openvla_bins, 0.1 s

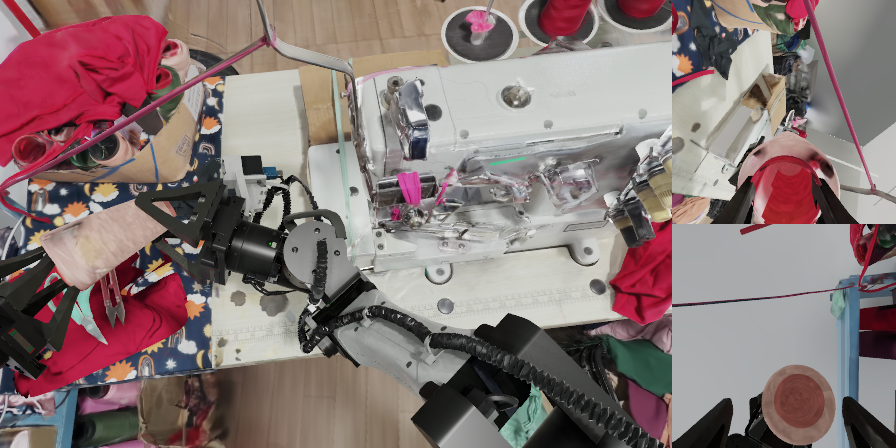R -193 -4 460, -95 -30 -8, -22 45 87, 79. L -271 42 425, 38 -65 66, -5 -72 -69, 39. Camera 649, -1 -40 -92

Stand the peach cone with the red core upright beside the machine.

128 128 129 127 129 127 102 128 128 127 128 128 128 0
